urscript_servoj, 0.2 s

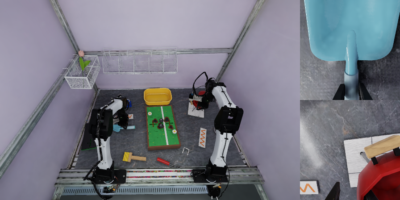R joints -7 127 118 -79 -13 -73, 440 -317 105, 6 23 -97, 91 -41 -4, 28. L joints -8 119 85 -68 5 -99, 326 244 22, -23 -6 -97, 97 3 -23, 20. Camera -118 54 877, 64 0 -77, -1 -100 -1
servoj([-0.1224, 2.2192, 2.0605, -1.3840, -0.2338, -1.2804]) # right
rq_move(180) # right
servoj([-0.1370, 2.0752, 1.4854, -1.1927, 0.0898, -1.7301]) # left
rq_move(201) # left

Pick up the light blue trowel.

servoj([-0.1331, 2.2345, 2.1858, -1.4818, -0.2332, -1.2906]) # right
rq_move(178) # right
servoj([-0.1342, 2.0789, 1.4799, -1.1912, 0.1022, -1.7240]) # left
rq_move(255) # left
